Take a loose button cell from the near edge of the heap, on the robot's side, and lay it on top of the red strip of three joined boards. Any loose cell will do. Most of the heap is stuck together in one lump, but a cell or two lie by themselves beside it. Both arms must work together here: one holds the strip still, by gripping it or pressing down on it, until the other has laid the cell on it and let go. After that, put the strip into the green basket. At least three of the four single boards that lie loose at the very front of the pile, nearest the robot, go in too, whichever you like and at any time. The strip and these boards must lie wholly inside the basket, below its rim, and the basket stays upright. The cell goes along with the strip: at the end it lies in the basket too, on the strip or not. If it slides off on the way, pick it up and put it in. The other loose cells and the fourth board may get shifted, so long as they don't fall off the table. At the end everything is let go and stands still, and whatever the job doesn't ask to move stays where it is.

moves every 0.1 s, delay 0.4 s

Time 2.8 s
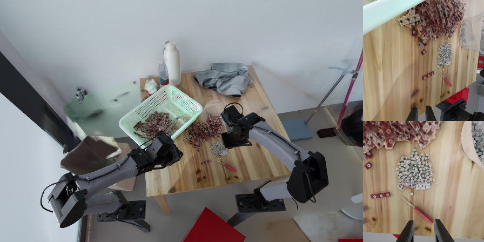C557 R555716356496598518597500522025 L499716345557572540574434515011

R492522501500502499494 L533506510504497486489
R494519501 L528502510505497488500
R495516501 L523500508505498489500
R496514501 L519500506504498491500
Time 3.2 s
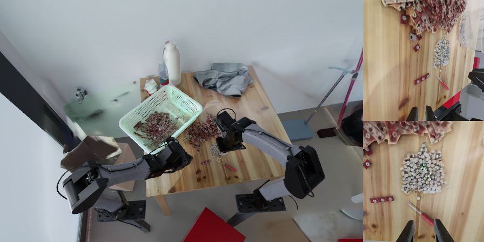C557 R550725355496599516597500523024 L512726344563567540566427517006

R497512500 L515500505504498492500
R499509500 L512497504504499494500
R500508499 L510497503503499495500
R500508499 L509498503503499496500
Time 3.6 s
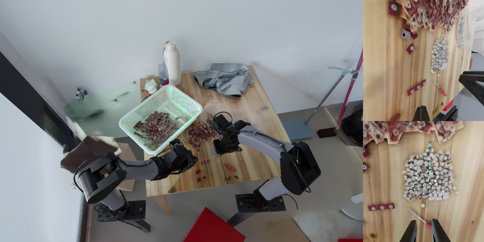C557 R548730355496599515597501523020 L518732346567562542561423518000

R500509498 L508502503503499496500
R501510498 L508504503502499497500
R501510498 L508503503502499497500
R502508498 L507499503502499497500
